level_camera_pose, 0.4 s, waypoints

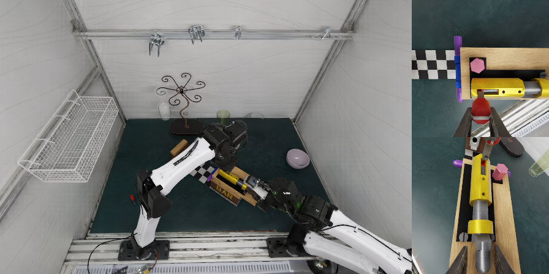R 200 707 316, -46 67 59, 57 -29 77, 30. L 83 656 398, 17 96 21, 80 -1 -60, 20. Camera 887, 1 76 65, 100 -1 0
R550677329454567559557471577030 L521664350517596521580499440020

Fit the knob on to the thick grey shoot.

R550677330455567559557470577025 L521664350517596521580499440013
